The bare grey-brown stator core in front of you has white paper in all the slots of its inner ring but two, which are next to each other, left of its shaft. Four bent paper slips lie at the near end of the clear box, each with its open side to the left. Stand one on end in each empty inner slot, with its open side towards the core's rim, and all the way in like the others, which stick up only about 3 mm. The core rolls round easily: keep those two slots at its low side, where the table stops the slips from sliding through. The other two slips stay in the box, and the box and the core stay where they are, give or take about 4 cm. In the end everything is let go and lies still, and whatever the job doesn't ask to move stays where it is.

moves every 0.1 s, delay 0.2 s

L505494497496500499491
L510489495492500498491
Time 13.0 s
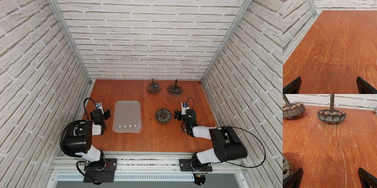C550 R586700373503549587600498498093 L422710372475545586597505525092

L518482492486501497486
L522478490482500496490
L524488483476499496486
L524500475470498496490
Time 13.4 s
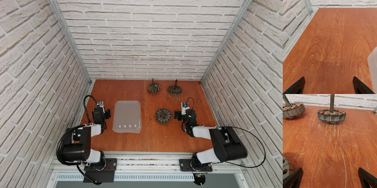C550 R586700373503549587600498498093 L427705371479551583597505522077

L523508469467497496486
L523508467467497496490
L523506466468497496486
L523507466468497497490
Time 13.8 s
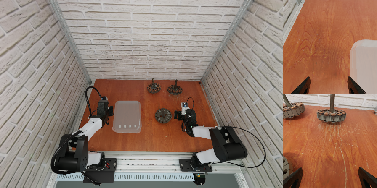C550 R586700373503549587600498498093 L437698367484569571598504517059

L523510466467497497486
L524511465467498497491
L525510465468498497486
L527509465468498496490
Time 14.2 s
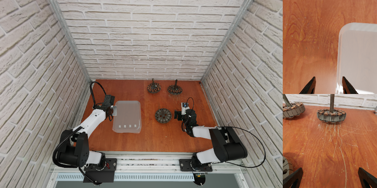C550 R586700373503549587600498498093 L446696361488586550599505515041

L527509465468498496493
L526510465468499496500
L526511464468499496500
L526511463468499496500
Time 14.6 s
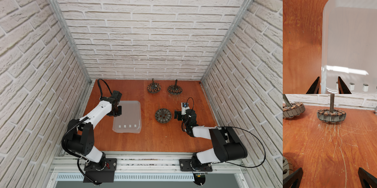C550 R586700373503549587600498498093 L456696356492597525599504513029

L525513464469499497500
L523512466470499497500
L515509470476499498500
L511507473478499499500
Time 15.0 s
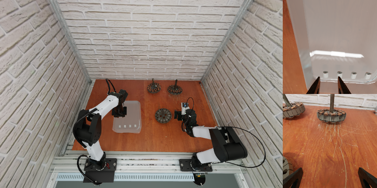C550 R586700373503549587600498498093 L465699351498600500599502511029

L508506475480499499500
L507506478480500499500
L506506478482500500500
L503503479484500500500
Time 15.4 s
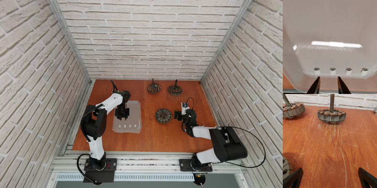C550 R586700373503549587600498498093 L470701348501599484599501510029

L502502480486500501500
L501502481486501501500
L501504482485501501500
L501504481485501501500
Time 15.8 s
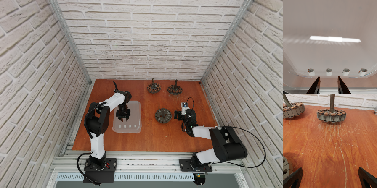C550 R586700373503549587600498498093 L472703347503597476599500511029

L499501482487501501500
L498498482489501502500
L497495484491501502500
L496495484491501502500
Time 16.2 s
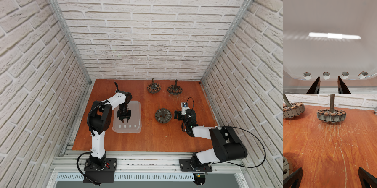C550 R586700373503549587600498498093 L473705347504595470599500511029

L496495484491501502500
L496496484491501502500
L496496485492501502500
L496497487494501502500
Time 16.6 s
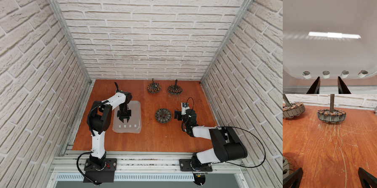C550 R586700373503549587600498498093 L473705346504595469599499511029

L497497491495501502500
L498498494497500501500
L499499497
hold
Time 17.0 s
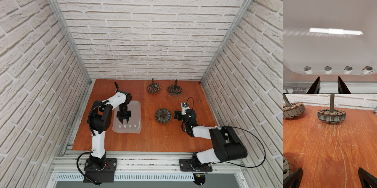C550 R586700373503549587600498498093 L472704343502593464599502510029

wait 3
L500505499
L500508498
L500508498
L500510499501500500495
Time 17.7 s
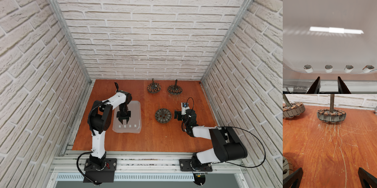C550 R586700373503549587600498498093 L472704343502593462599502510029

L501511501502501500495
L501512501502501500495
L501513502
L501513502
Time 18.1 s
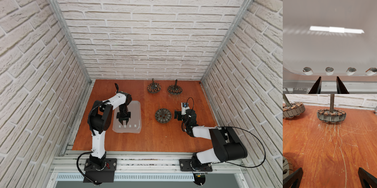C550 R586700373503549587600498498093 L472705342501592462600502510024

L500512502
L500510502
L500508502
L500506502
